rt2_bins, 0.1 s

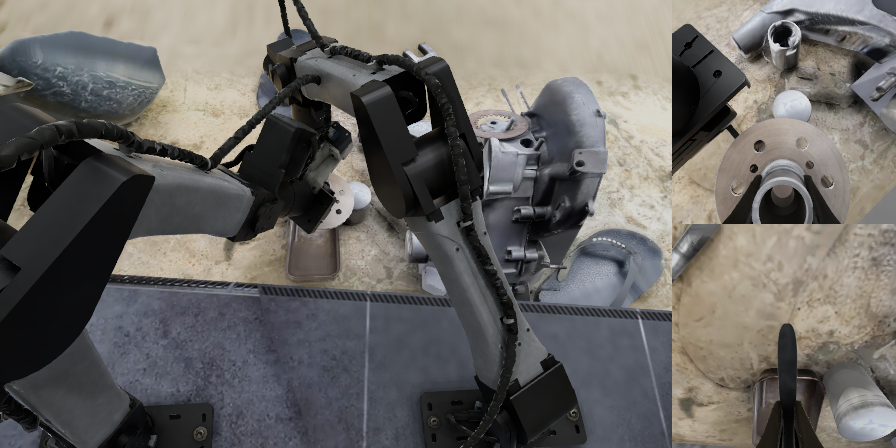R 432 -1 89, -3 0 -100, 3 -100 -1, 10. L 335 -15 162, 44 -43 -79, -71 -71 0, 30. Camera 5 -4 775, 41 -5 -91, -5 -100 3

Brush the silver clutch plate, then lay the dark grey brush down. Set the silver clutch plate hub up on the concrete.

0 124 132 134 128 129 132 255 128 128 128 128 128 128 255
